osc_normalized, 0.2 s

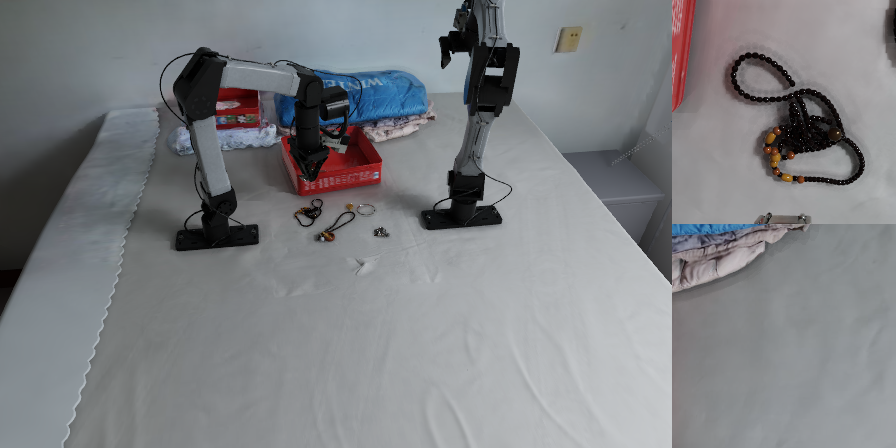R 277 -353 301, 47 2 -88, -1 -100 -2, 92. L 89 73 112, -1 0 -100, -91 -42 1, 28. Camera -1049 153 856, 78 -10 -62, -13 -99 0

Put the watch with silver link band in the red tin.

[0.000, 0.000, 0.000, 0.000, 0.000, 0.000, -1.00, 0.172, -0.047, -0.003, 0.003, -0.009, -0.001, 0.50]
